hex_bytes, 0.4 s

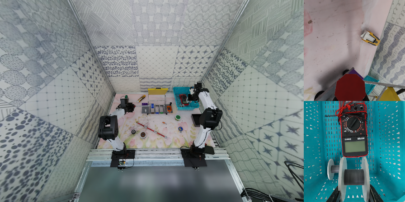R 420 713 604, 3 91 41, 100 -2 -4, 35. L -204 786 565, 33 67 67, -1 -71 71, 18. Camera 887, 0 77 63, 100 0 0

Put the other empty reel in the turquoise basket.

7487FD9C6805805803BA6800800800800800800F62
